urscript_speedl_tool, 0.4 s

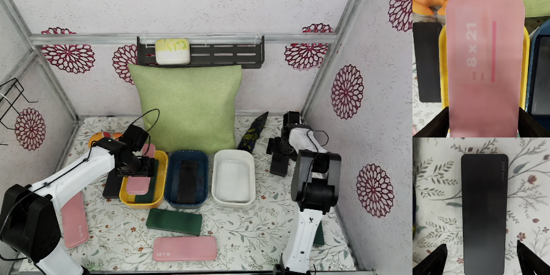R 317 817 587, 10 95 31, 95 0 -31, 86. L -242 747 459, 0 95 32, 100 0 0, 76. Camera 878, 0 77 64, 100 0 0

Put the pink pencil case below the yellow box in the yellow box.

speedl(in_tool([0.000, 0.000, 0.000, 0.00, 0.00, 0.00]), a=5) # right
rq_move(1) # right
speedl(in_tool([-0.027, -0.003, 0.062, 0.00, -0.01, 0.00]), a=5) # left
rq_move(152) # left
